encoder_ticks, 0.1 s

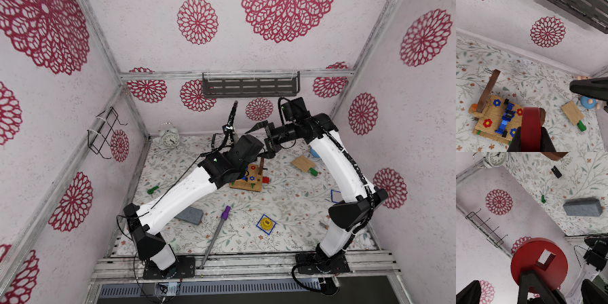R joints 24 103 123 -69 -42 90, 335 -33 375, 19 80 -57, -69 -30 -65, 84. L joints -55 94 103 -47 -37 -53, 327 8 363, 86 -18 -49, 4 -91 40, 14. Camera -133 65 891, 64 -1 -77, -3 -100 -1
2317,3219,3443,1260,1575,3077,84,1421,3117,3215,1510,1632,1440,14

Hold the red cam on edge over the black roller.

2318,3217,3438,1239,1566,3069,84,1420,3116,3216,1513,1633,1439,0
